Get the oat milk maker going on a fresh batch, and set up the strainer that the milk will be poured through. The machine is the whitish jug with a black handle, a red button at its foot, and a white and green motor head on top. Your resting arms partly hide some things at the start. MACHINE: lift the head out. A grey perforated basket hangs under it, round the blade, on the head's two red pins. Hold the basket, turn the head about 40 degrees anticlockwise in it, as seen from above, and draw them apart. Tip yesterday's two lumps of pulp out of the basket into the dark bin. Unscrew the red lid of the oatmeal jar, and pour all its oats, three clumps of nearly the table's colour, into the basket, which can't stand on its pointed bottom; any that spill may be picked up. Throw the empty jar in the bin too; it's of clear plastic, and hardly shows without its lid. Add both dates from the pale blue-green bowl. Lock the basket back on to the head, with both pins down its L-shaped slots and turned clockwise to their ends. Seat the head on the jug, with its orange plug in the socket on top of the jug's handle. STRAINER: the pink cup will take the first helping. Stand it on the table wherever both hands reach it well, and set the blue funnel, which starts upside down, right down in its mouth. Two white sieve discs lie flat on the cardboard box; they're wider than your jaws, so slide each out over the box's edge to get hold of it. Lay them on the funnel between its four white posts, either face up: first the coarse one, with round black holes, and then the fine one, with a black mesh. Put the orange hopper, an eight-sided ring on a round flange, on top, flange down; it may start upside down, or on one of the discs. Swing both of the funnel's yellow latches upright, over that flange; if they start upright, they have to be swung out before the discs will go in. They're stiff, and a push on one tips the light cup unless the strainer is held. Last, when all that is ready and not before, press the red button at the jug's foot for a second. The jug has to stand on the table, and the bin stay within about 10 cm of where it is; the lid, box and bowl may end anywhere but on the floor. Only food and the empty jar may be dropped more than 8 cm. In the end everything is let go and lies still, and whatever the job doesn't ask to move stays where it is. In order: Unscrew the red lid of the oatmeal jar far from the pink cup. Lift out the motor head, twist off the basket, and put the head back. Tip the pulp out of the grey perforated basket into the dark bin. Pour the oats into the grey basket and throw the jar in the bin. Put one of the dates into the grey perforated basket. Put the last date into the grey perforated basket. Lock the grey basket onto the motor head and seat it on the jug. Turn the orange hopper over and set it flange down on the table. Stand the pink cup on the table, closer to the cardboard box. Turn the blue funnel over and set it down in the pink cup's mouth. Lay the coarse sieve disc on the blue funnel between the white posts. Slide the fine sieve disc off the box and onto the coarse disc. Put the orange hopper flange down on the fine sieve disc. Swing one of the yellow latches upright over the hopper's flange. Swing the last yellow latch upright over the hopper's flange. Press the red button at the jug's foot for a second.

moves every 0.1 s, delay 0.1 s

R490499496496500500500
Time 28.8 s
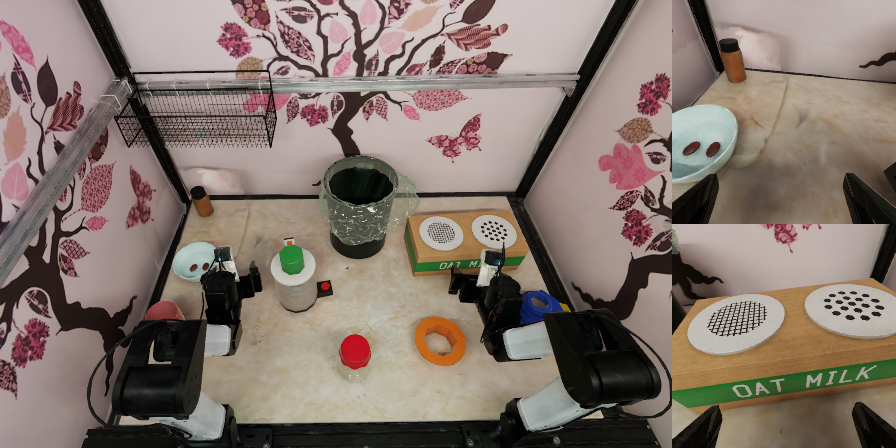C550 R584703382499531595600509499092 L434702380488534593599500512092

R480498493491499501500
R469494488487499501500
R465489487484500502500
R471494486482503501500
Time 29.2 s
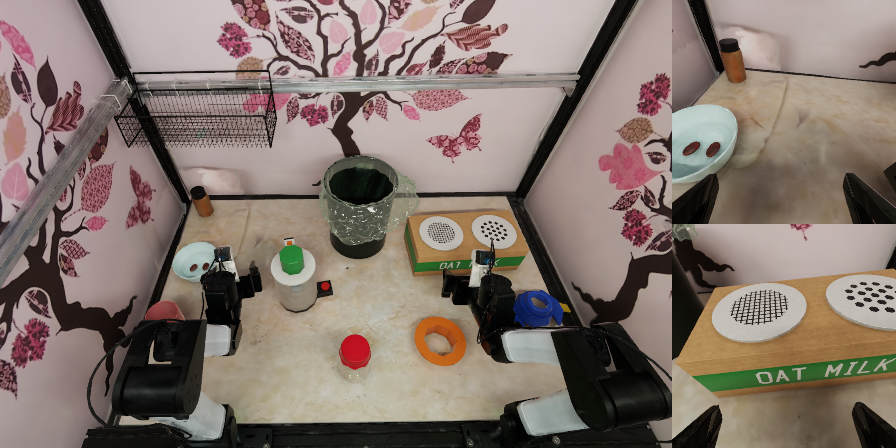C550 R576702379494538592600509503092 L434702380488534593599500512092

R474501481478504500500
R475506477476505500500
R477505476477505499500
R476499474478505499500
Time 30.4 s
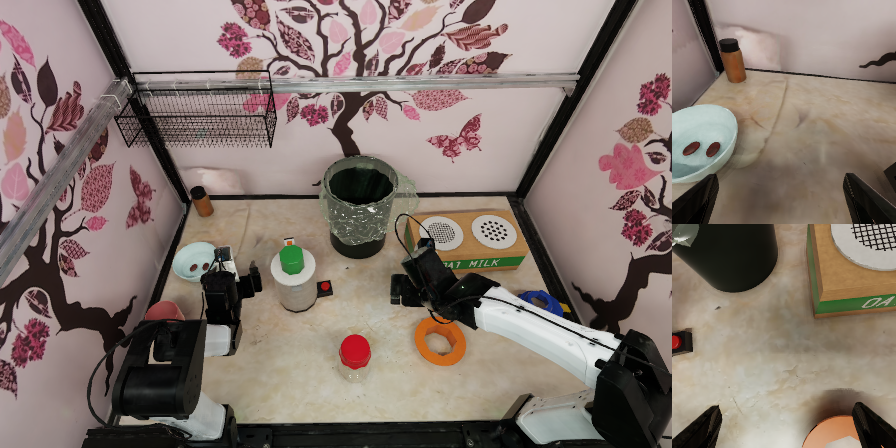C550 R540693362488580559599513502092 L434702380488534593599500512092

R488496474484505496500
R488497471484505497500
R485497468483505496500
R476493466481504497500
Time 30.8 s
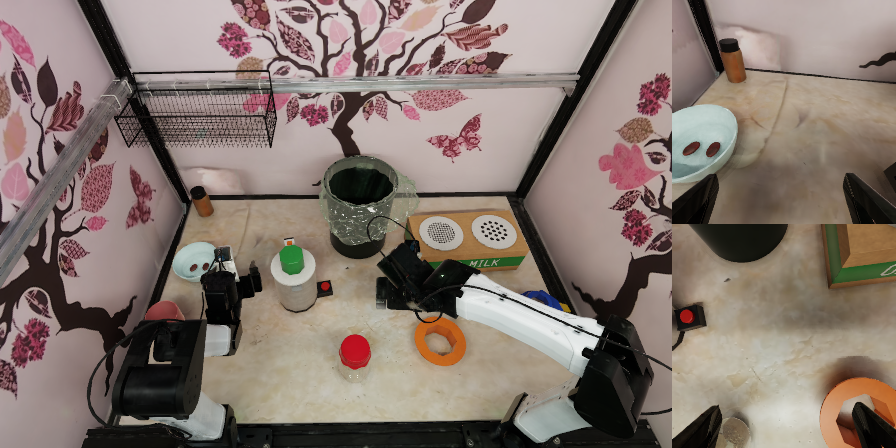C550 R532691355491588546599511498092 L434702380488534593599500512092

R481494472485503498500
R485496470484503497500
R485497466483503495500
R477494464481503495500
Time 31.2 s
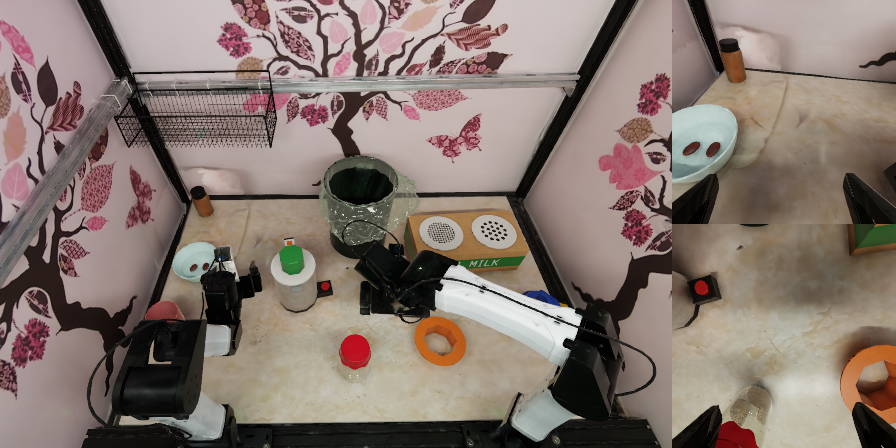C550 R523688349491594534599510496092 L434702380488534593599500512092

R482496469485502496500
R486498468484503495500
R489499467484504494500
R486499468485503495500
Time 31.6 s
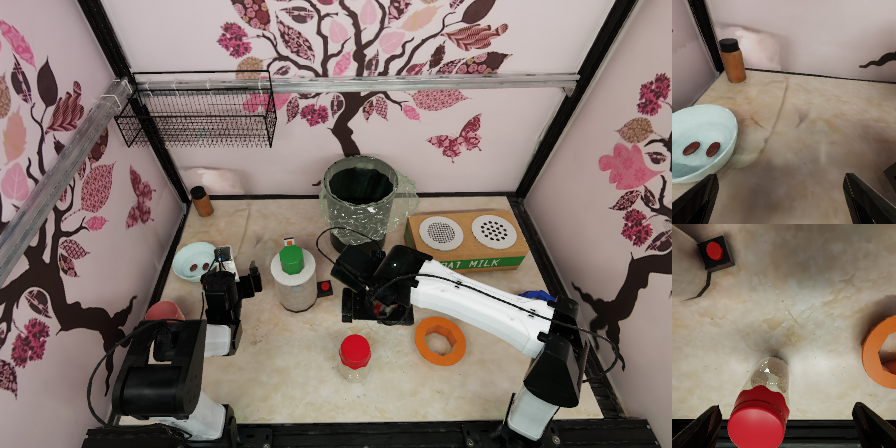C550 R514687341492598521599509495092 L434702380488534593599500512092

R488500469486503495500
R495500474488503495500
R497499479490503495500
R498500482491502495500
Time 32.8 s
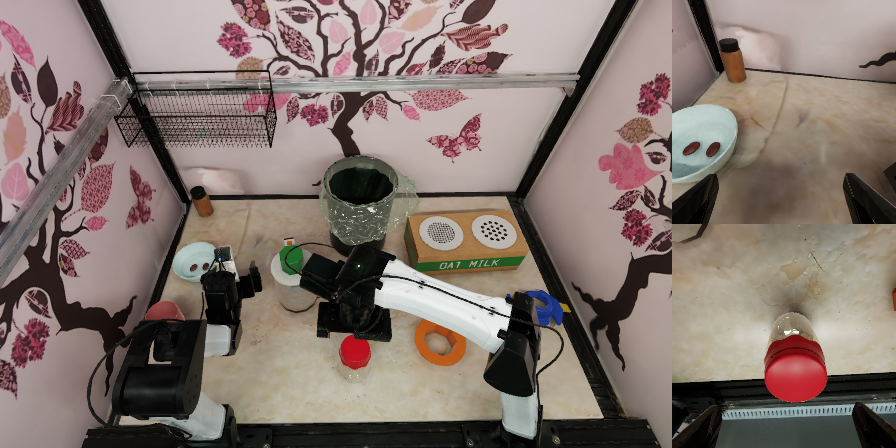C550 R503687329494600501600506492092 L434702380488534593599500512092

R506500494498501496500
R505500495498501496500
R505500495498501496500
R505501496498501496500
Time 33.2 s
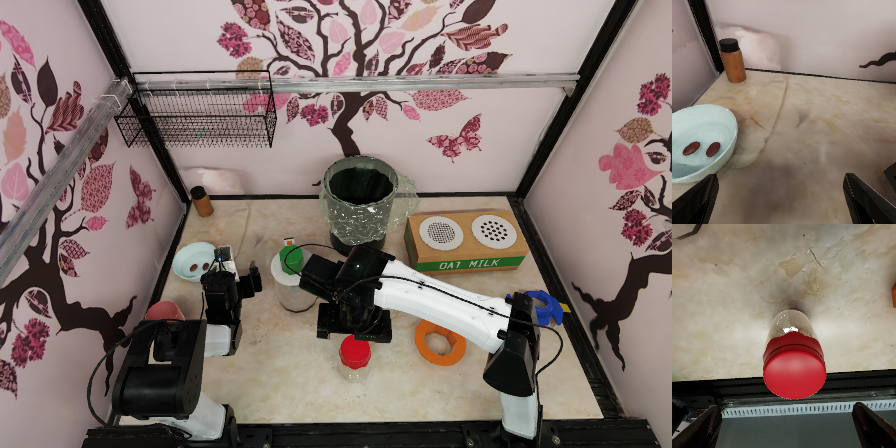C550 R503687329495600500600505492092 L434702380488534593599500512092

R504501497499501497500
R503501498
hold
hold
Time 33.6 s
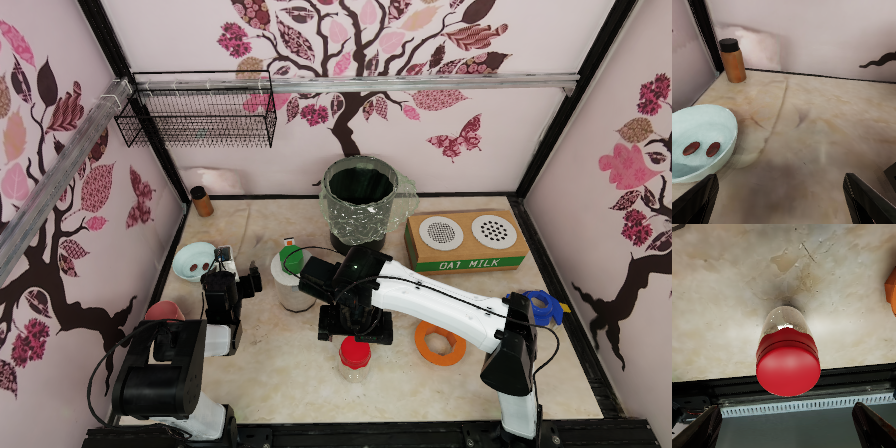C550 R504688328498600499600502491092 L434702380488534593599500512092

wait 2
R500505500
R500510499
R501519498
R501524497
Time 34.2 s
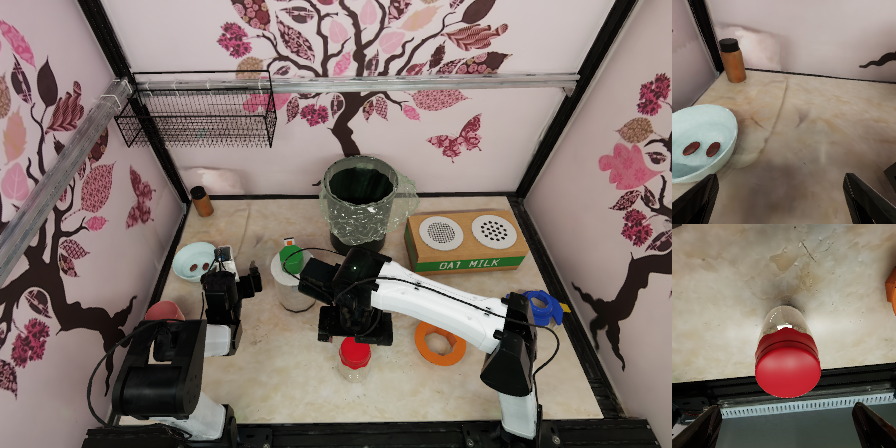C550 R504689327499600498600501490092 L434702380488534593599500512092

R500520498
R497513500502500504500
R497507501503500505500
R498505501502500505500
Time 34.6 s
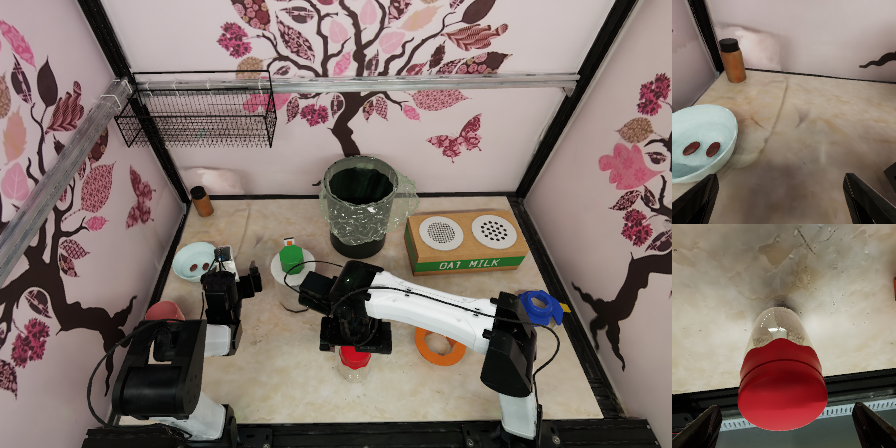C550 R505698326502600497600497491092 L434702380488534593599500512092

R498503501502500505500
R499500501502500505500
R499500500502500505500
R500500500502500504500
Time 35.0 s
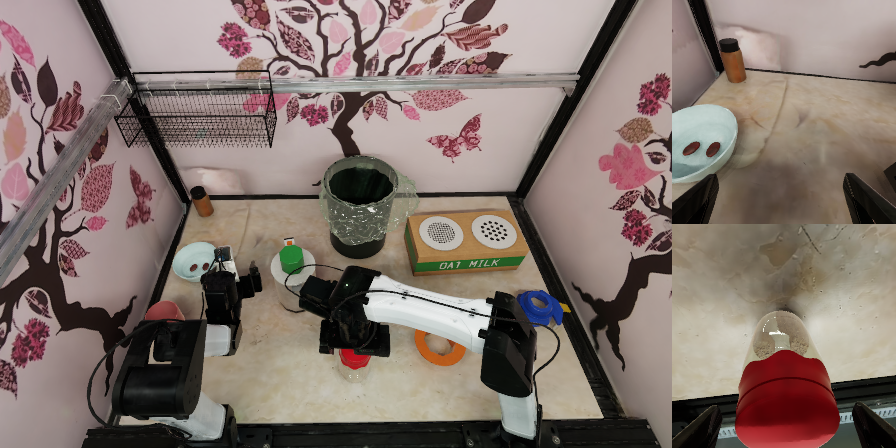C550 R505702326502600497600498491092 L434702380488534593599500512092

R500500500502500504500
R499497500502500504500
R500495500502500504500
R500494500502500504500
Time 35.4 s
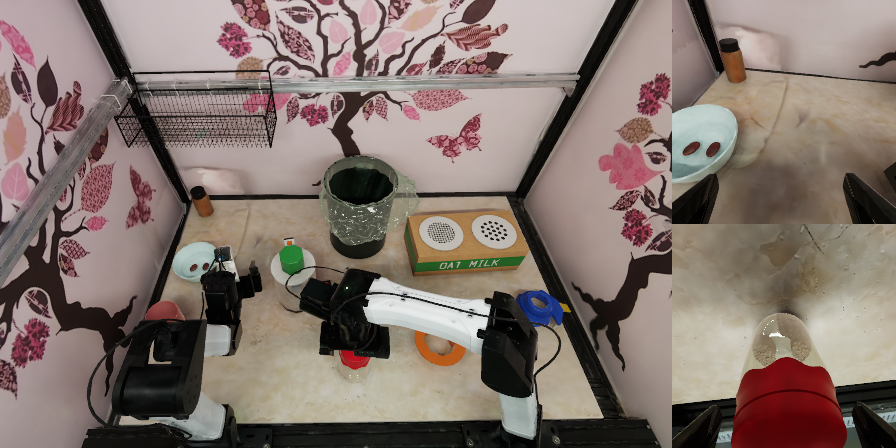C550 R505703326501600497600499491092 L434702380488534593599500512092

R501494500502500503500
R502493499501500503500
R502493499501500503500
R501493499
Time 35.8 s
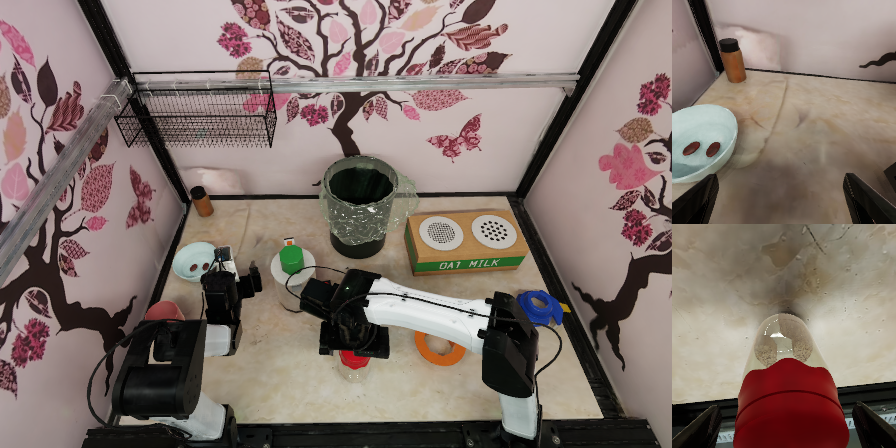C550 R505703326500600498600500490092 L434702380488534593599500512092

R500496500
hold
hold
hold
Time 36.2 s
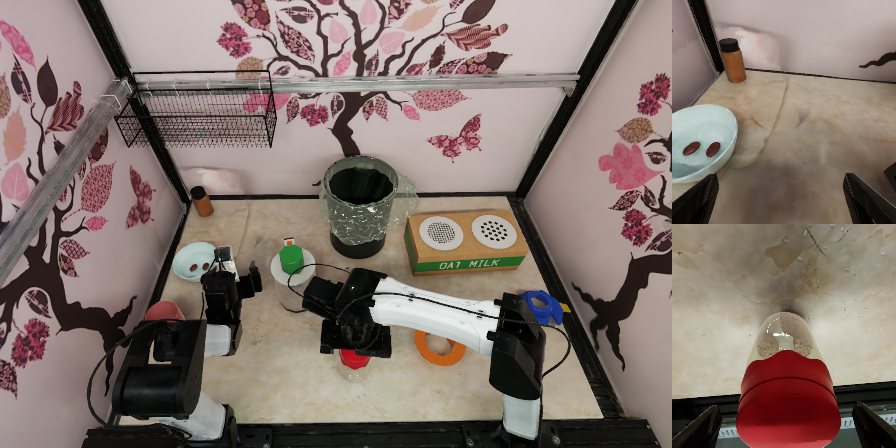C550 R505701326498600499600502490092 L434702380488534593599500512092

hold
hold
R500501500500500500460 L502499488499500501500
R500501500500499500460 L505498476498499501500
R501501500500499500460 L509496464498499502500
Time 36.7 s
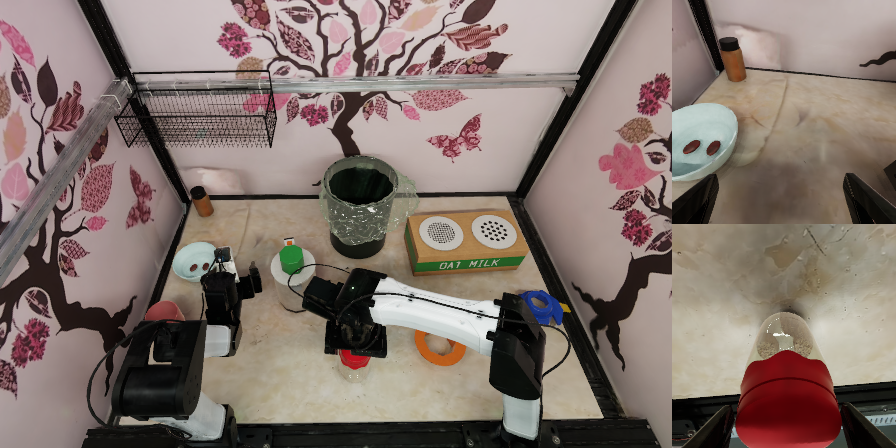C550 R505701326498600499600502490070 L434702379488535593599500512092

R501501500500500499460 L512492460498498503500
R501501500500500499460 L511496458497497503500
R500501500500500499460 L504502470496496503500
L505507470494496503500
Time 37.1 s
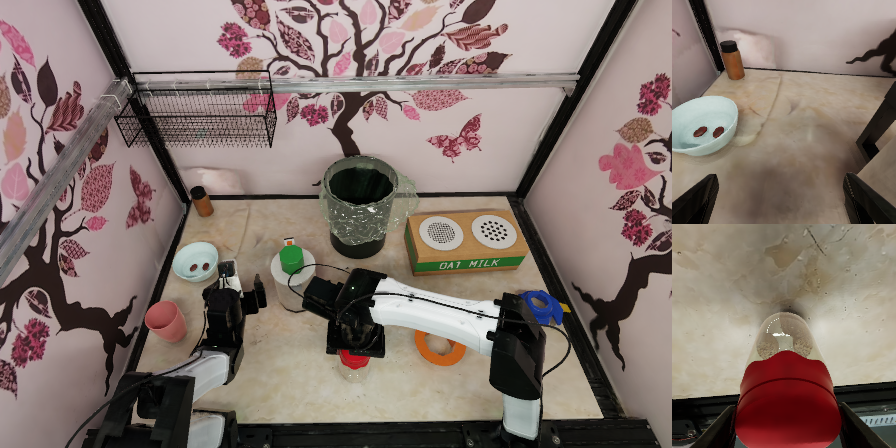C550 R505701326498600499600502490067 L440698367490533594599502510092

L510510467493497503500
L517508460494498503500
L509506470495497502500
R501498502 L508511472495495503500
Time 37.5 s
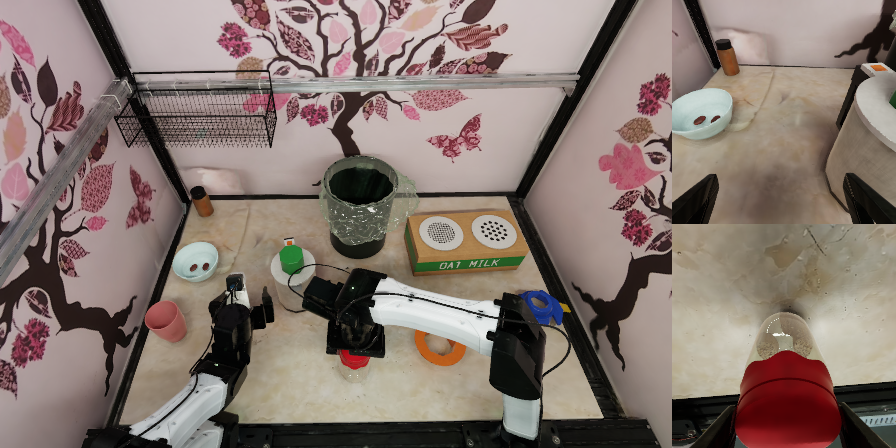C550 R505701326498600499600502490067 L447697357492533594600504507092

R502495505500502499490 L510515470494495504500
R502492507500503499490 L520515464495498504500
R501492506 L508507474497496503500
R502490512500506500490 L504508475498494504500
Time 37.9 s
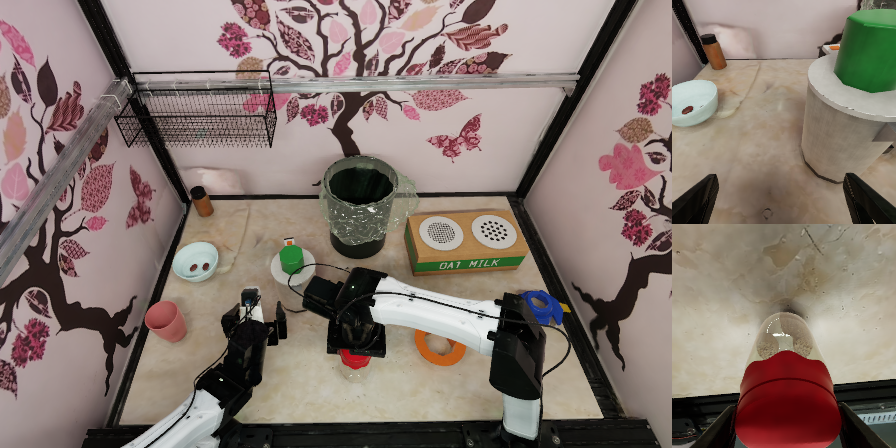C550 R505700326498600499600502490067 L456698349496535594600505502092

R504490518500509500490 L506511473499495504500
R505489522500511499490 L518510468501499504500
R504492517500509499490 L507508476501497504500
R505495519500511499490 L502506478503496503500
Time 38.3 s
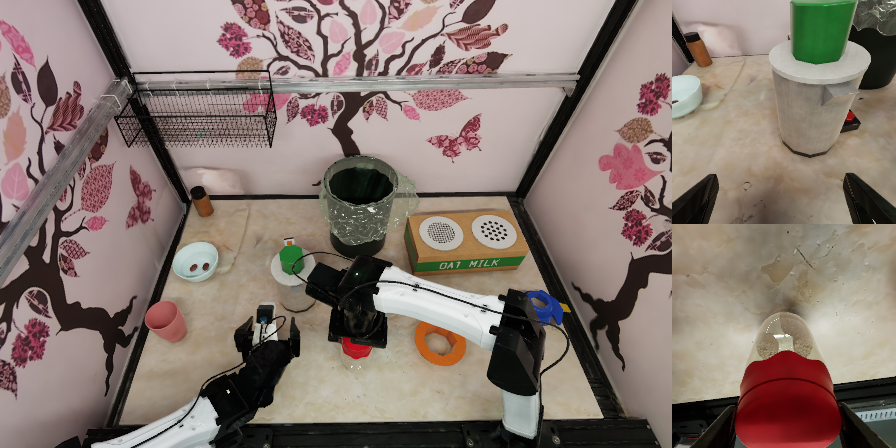C550 R506697332497600499599503483067 L464700340501535594600507496092

R508498523499514498490 L504505476505497502500
R509497530499517499490 L515507470506502502500
R510498535500519499490 L516508469508503502500
R511499535500520499490 L514507472509503500500
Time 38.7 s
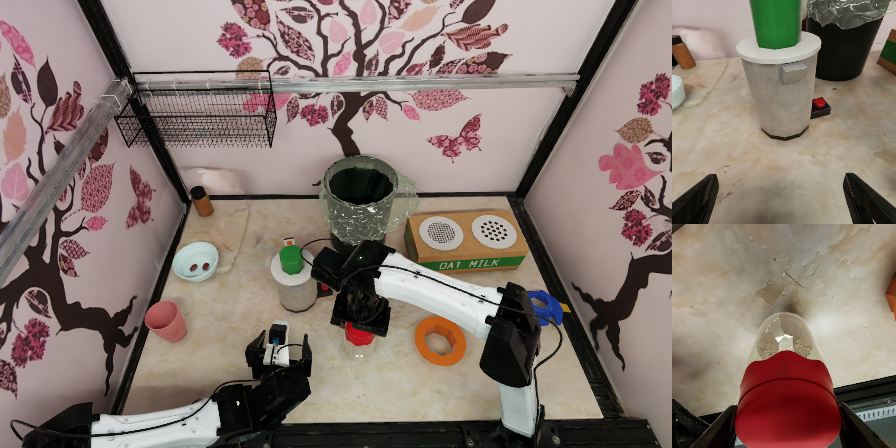C550 R509696339498600499596502471067 L472703331509533594599509488092

R510499532500519499490 L513501476511503498500
R510500533500519499490 L518497480511503495500
R511501534500520499490 L524494482511503493500
R511501532500519499490 L528491484511503491500
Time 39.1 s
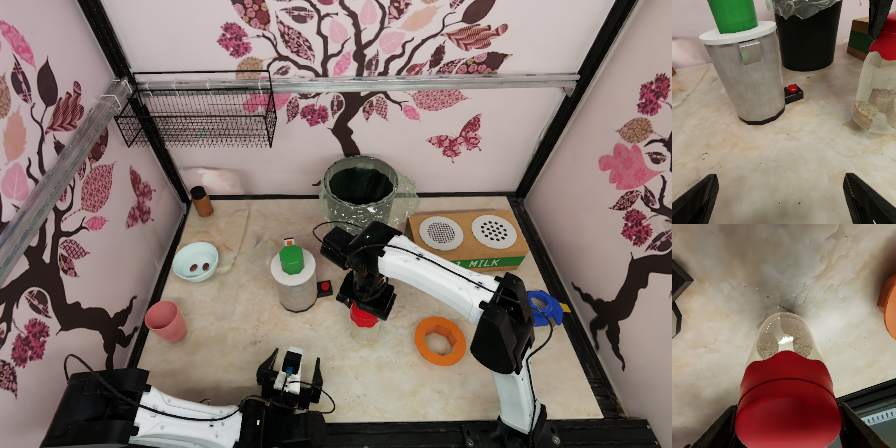C550 R513696351498600500588502453067 L479708321518528594596514477092

R510503529500517499490 L534490489510501489500
R510504525500516499490 L538488494509499489500
R508504523500514500490 L540489496508498490500
R507504519500512500490 L543489502507497491500
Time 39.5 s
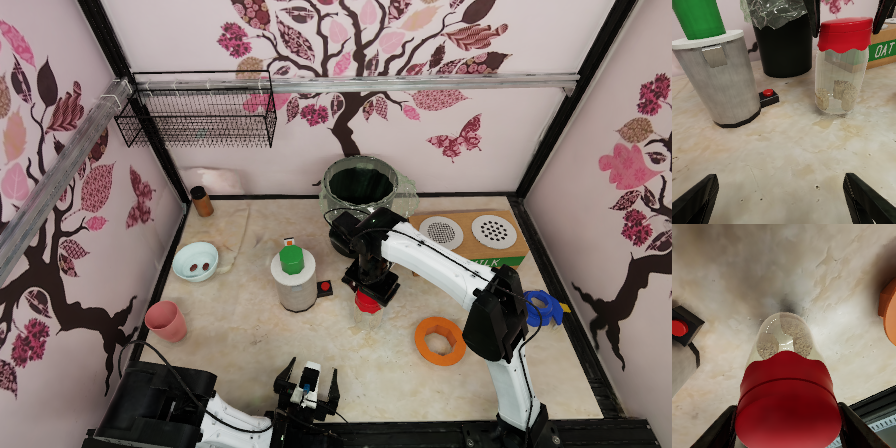C550 R517697360498600500580502439067 L489710317524522595596512473092

R506504516500510500490 L543490509507495492500
R504504513500508500490 L542491513507493494500
R501502509500506500490 L540491521506491495500
R500501507500504500490 L537491525506490495500
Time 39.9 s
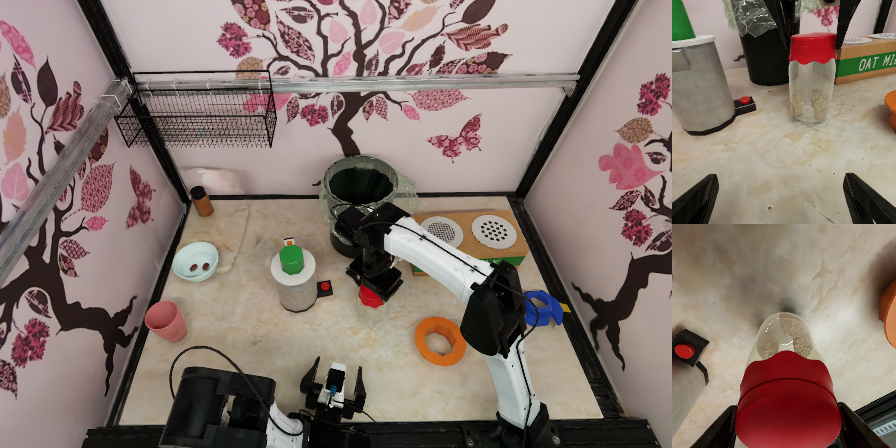C550 R519698364498600500574501433067 L503710319523517596597508476092

R499500505 L533494529505489497500
R500500504 L527497532505489498500
R500501504 L522498532504490499500
R501501503 L516499530504491500500
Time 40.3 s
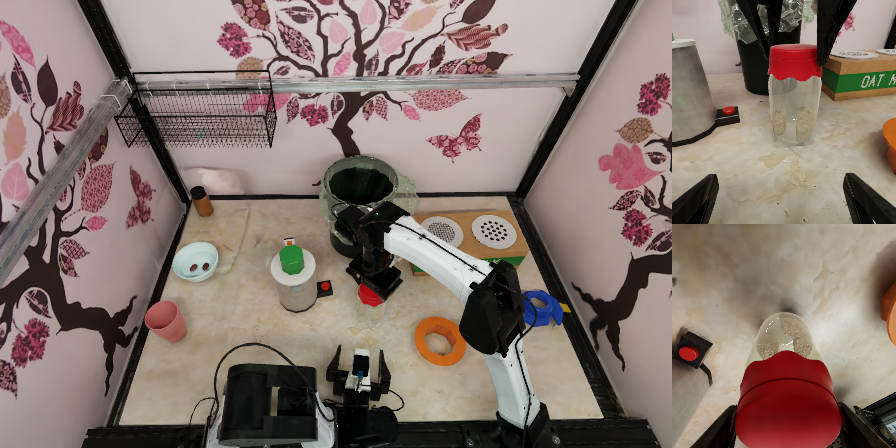C550 R519698365498600501573502432067 L515710328514512598599503486092

R501501503 L513500525503493501500
R501500502 L511500519502495501500
L508500516502496501500
L506501514501496502500
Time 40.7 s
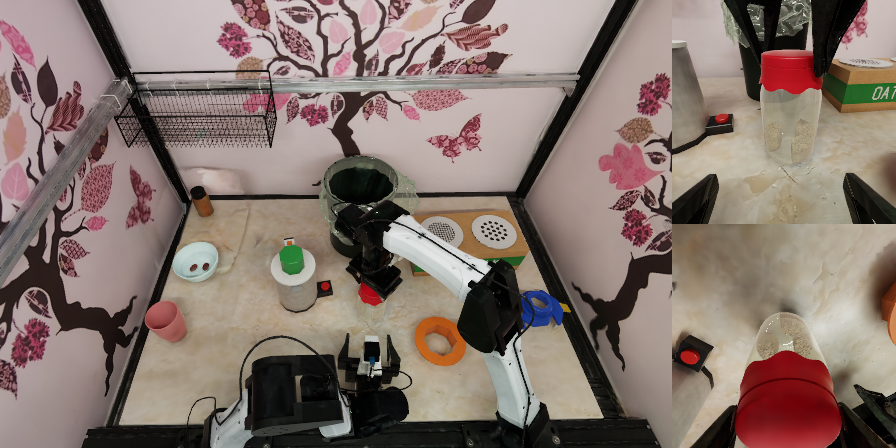C550 R519698366498600500572501431067 L520711335507509599600502493092

L504503513501497502500
L504503512501497502500
L504503511501497502500
L504503511501497502500
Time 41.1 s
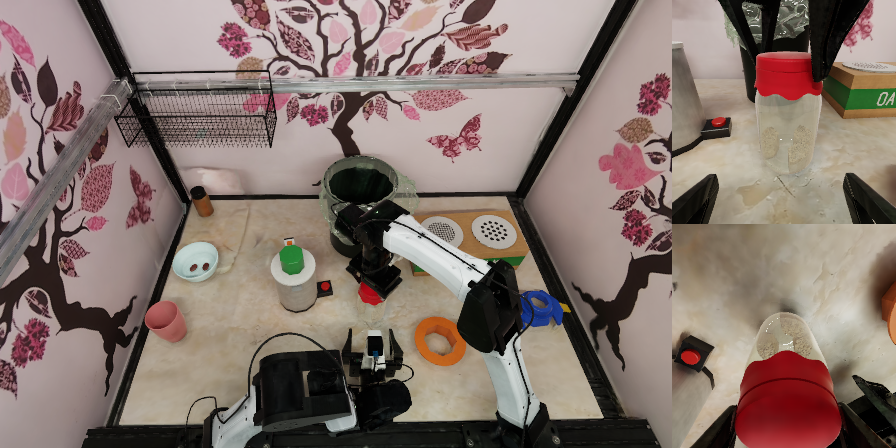C550 R519698366498600500572501431067 L521711338504508600600501496092

L504502511500498502500
L502503509500498502500
L501503507500499503500
L501504505500499503500
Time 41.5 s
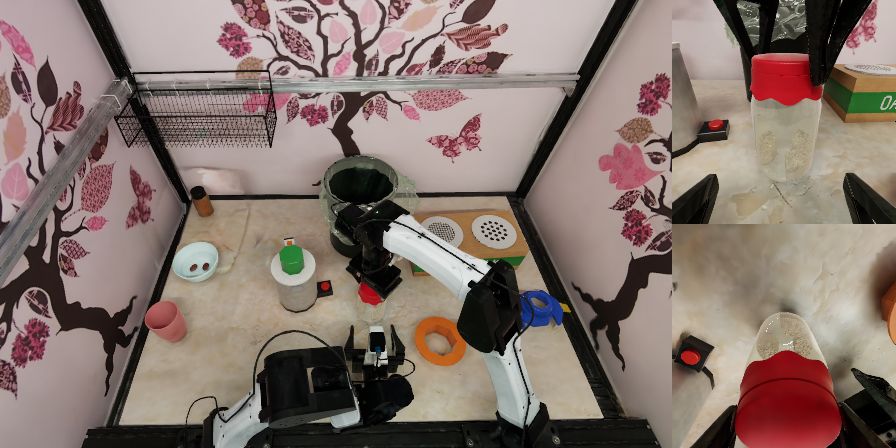C550 R519698366498600500572501431067 L522711341503507600600500497092

L501503504500499503500
L501503504
L501502504
L500503503
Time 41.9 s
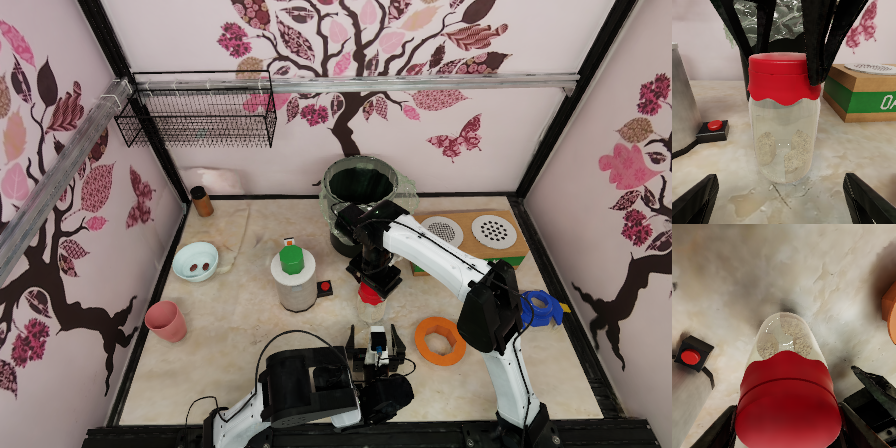C550 R519698366498600500572501431067 L523711341502507600600501497092

L499502501
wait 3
L501503505
L501505510
L502509518
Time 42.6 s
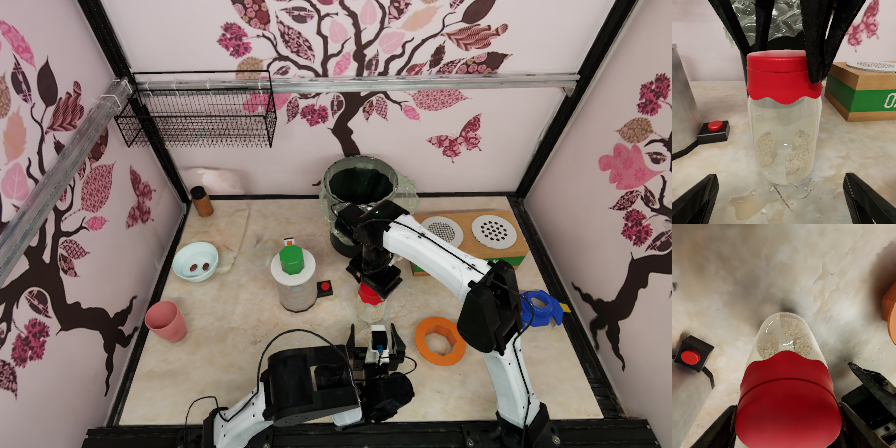C550 R519698366498600500572501431067 L523712342501507600600503498092

L503510524
L504505518
L505502517500502497500
L506499515500503497500
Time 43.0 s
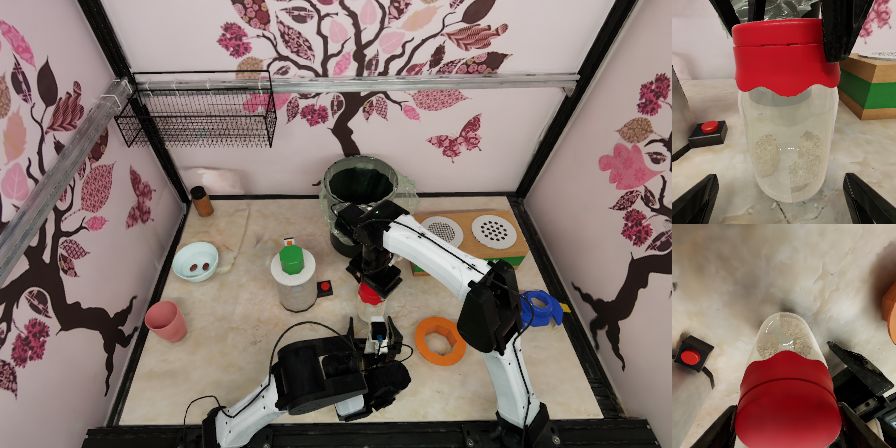C550 R519698366498600500572501431067 L522716349499508600600506500092

L506500514501502497500
L503501513
L503501510
L503498510500502498500
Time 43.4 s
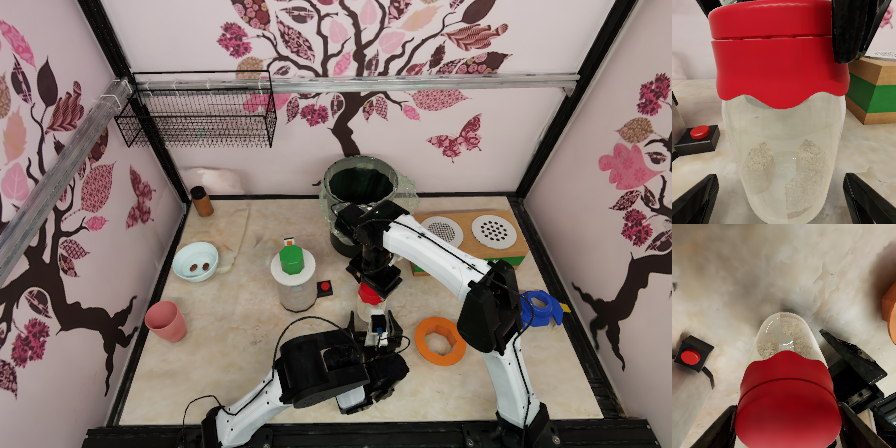C550 R519698366498600500572501431067 L523717354500508600600505500092

L503497510501502497500
L503498508501502498500
L503499507
L503499507
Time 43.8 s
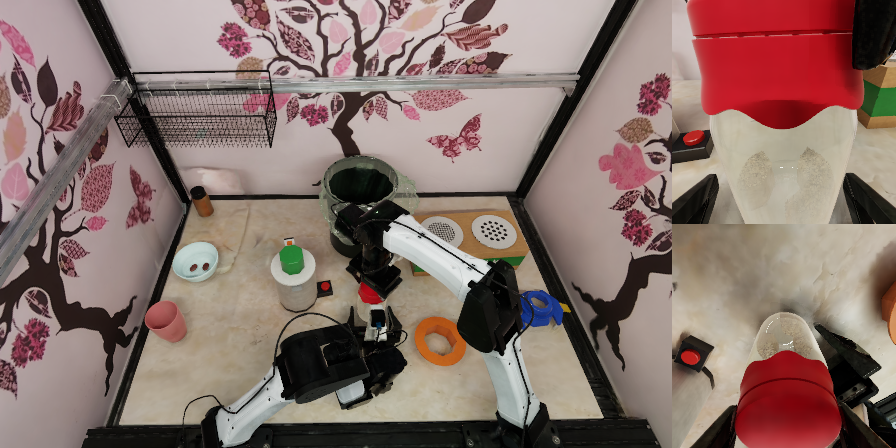C550 R519698366498600500572501431067 L523718357500508600600505499092

L503498507
L502497505
L502498502
L502498500
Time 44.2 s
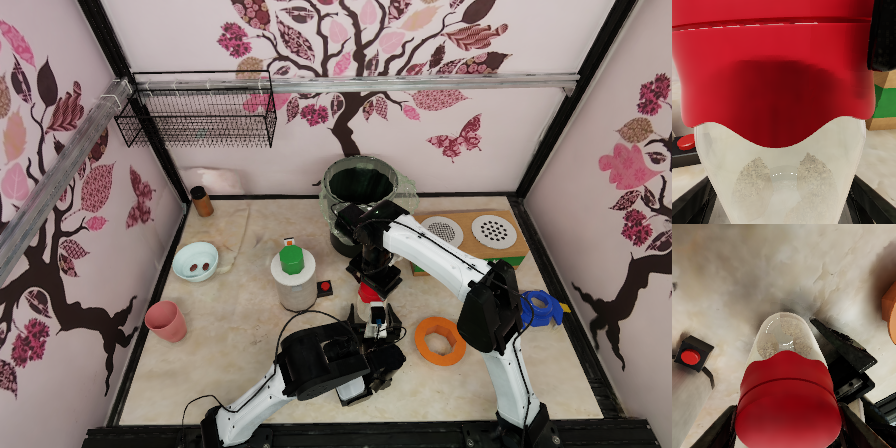C550 R519698366498600500572501431067 L523718358501508600600505499092

L502498500
L502498500
L502498500
L501498500
hold
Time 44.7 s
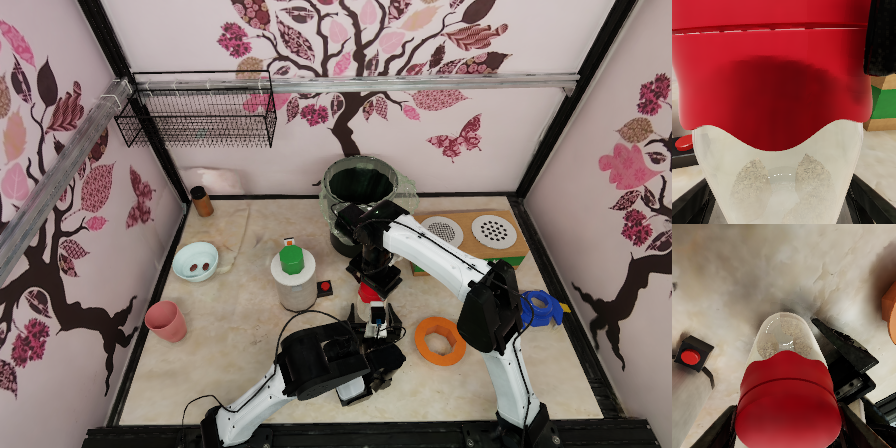C550 R519698366498600500572501431067 L523717359502508600600504498092

hold
hold
hold
hold
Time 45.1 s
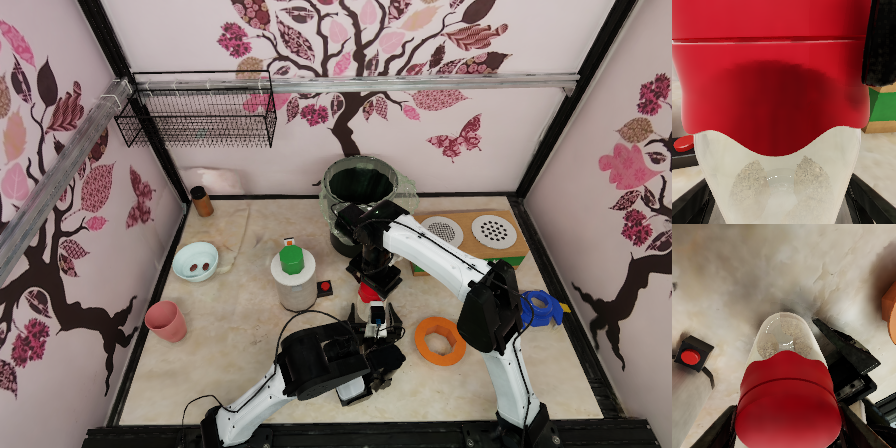C550 R519698366498600500572501431067 L523717359502508600600503498092

L500501500499500500460
L500501500499500500460
L500501500499500500460
L500500500500500500460
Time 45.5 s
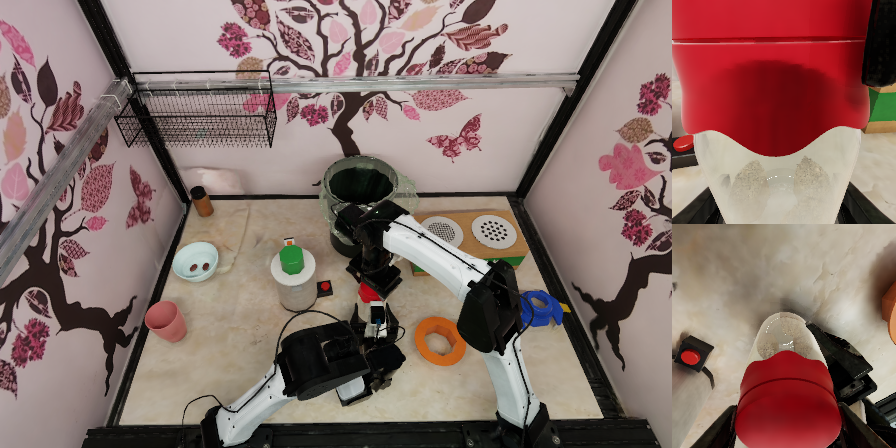C550 R519698366498600500572501431067 L524717359502508600600503498074

L500500500500499500460
hold
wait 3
R500500499500489500490
R500500499500478500490
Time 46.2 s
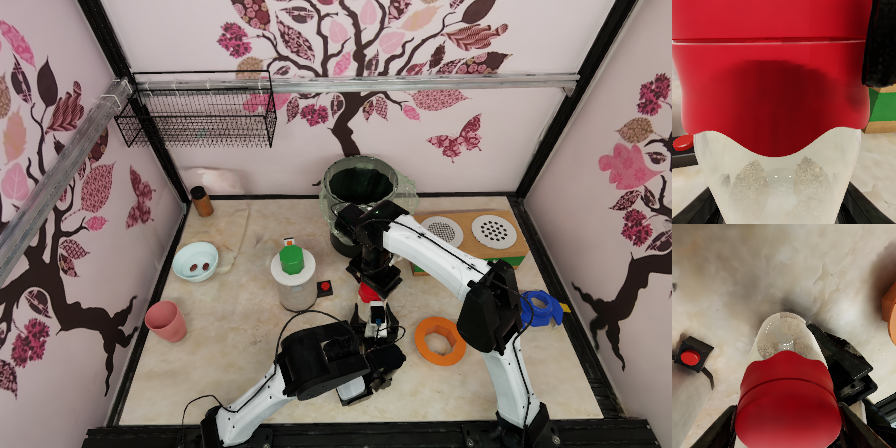C550 R520698366499600500572501431067 L524717359502508600600503498074

R500500499500464500490
R500500499500454500490
R500500499500448500490 L500501499
R500500499500445500490
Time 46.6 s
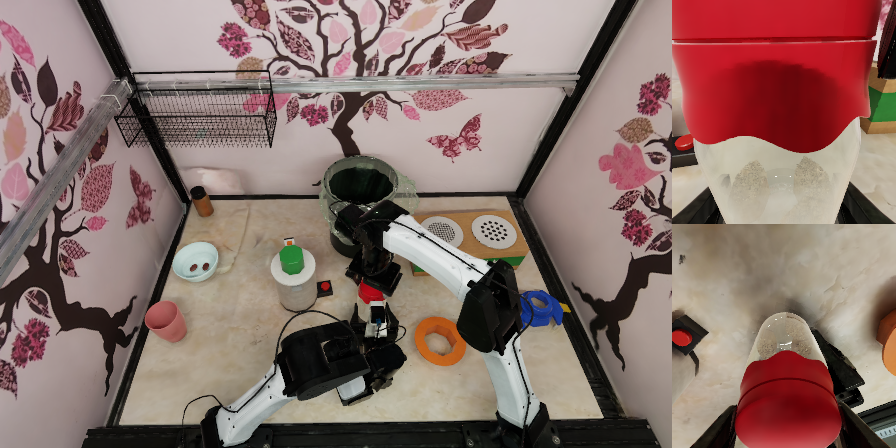C550 R518698365498600499589501454067 L523717359501508600600503499074

R500500500500444500490 L501503499
R500500500500444501490 L501504499
R499500500500444501490 L500506499
R499500500500444501490 L500507499
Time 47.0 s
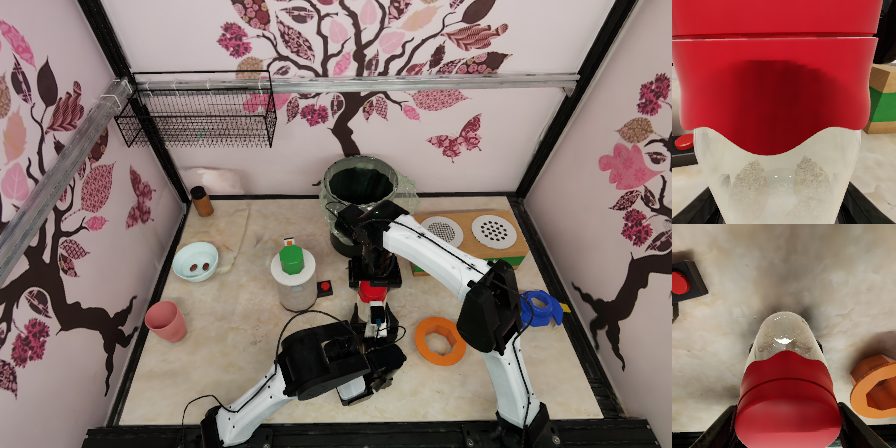C550 R517698362499600497600502504067 L523717359501508600600502499074

R499500500501448501490 L500508499
R499500500501451501490 L500509499
R498495500501465501490 L500511499
R499492500500478501490 L500508499
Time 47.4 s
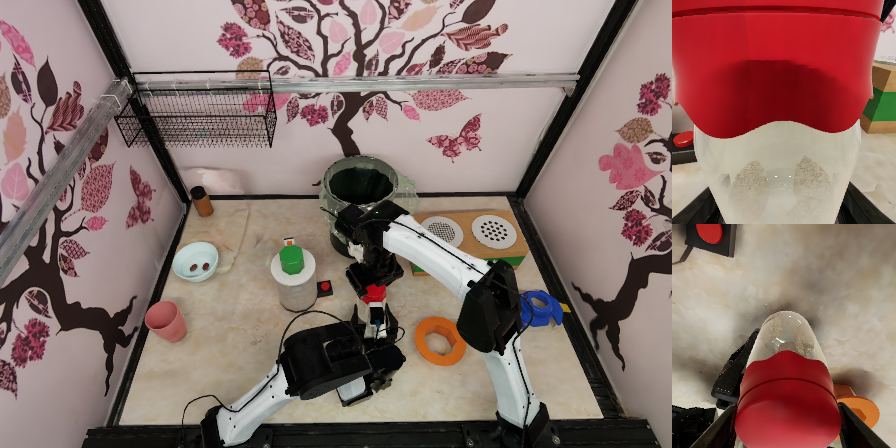C550 R516698360499600496587502549067 L523719359501507600600502499074

R498489500500488501490 L501504499
R498492500500493501490 L502501500
R498495499500496501490 L502501500
R500497497499497500490 L502502500
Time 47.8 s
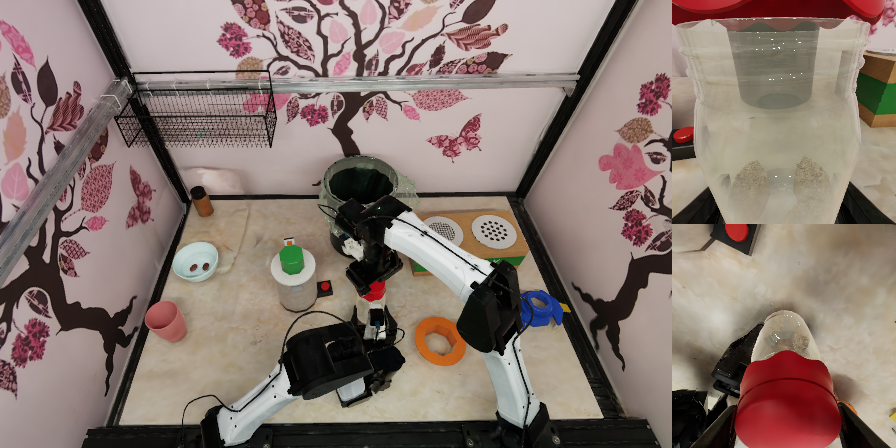C550 R516694360498600498580503560067 L523720359500508600600503499074

R500495497 L502502500
R500493498 L501503499
R499496498 L500503499
R500500497 L500503499
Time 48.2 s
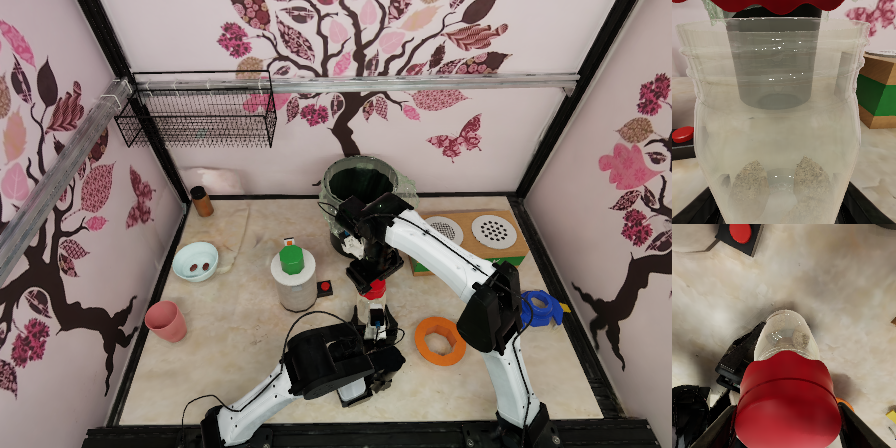C550 R516692360498600498580503560067 L523720359500507600600502499074

R500503497498499499490 L500503499
R500504498 L500503499
R499504498 L500503499
R499503499 L500503500
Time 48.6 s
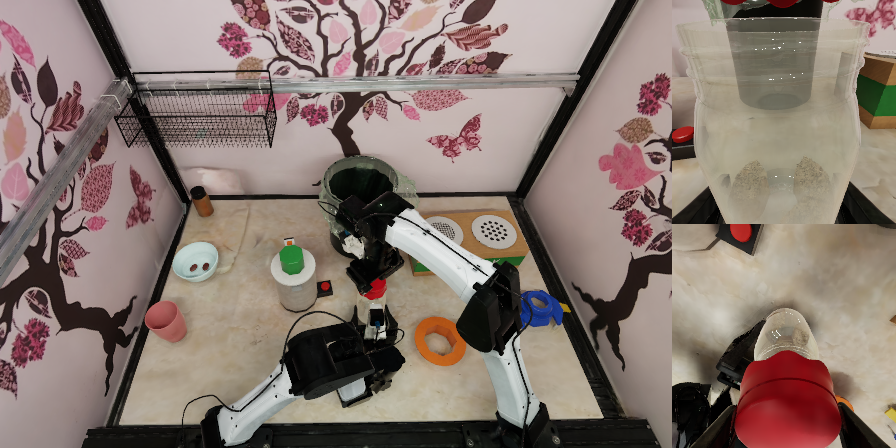C550 R516692360498600498580503560067 L523720359501507600600502499074

R499502499 L499503500
L500502500
L500502499
L500502499
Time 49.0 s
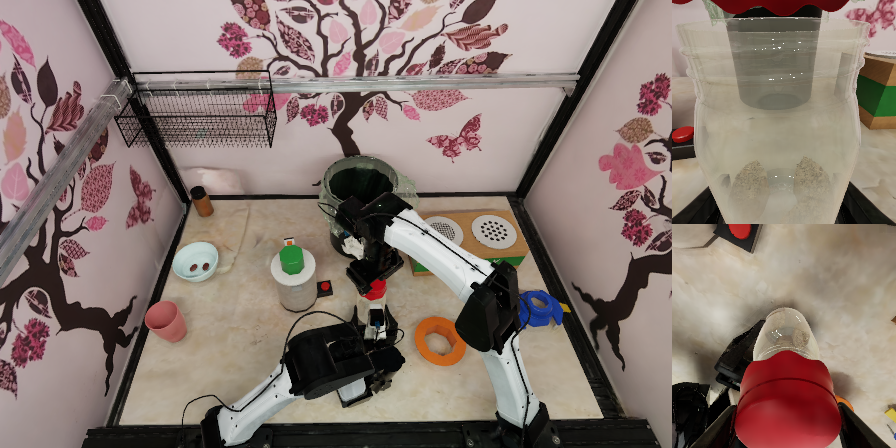C550 R516693359499600497579503561067 L523720359500507600600502499074

L499502500
L499502500
L499502500
L500502500
L500502500
L500502500
L500502500
L500502500
L500502500
hold
R513497500 L500501499499501501519
R525494501 L500501499499501500519
R539492499500500501490 L500501499499501500517
